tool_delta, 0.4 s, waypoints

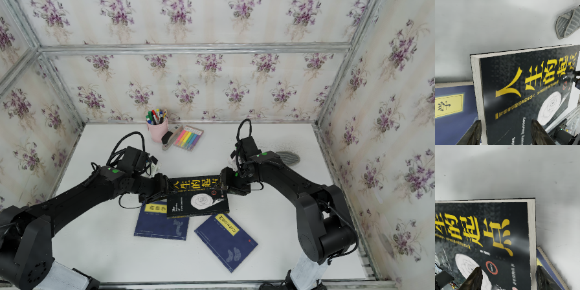R 23 771 459, -56 82 11, 83 56 1, 49. L -160 763 435, 59 78 22, 79 -61 6, 50. Camera 876, 0 76 65, 100 -1 0

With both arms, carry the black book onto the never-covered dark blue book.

R451500459514503491499 L454557509491505503501
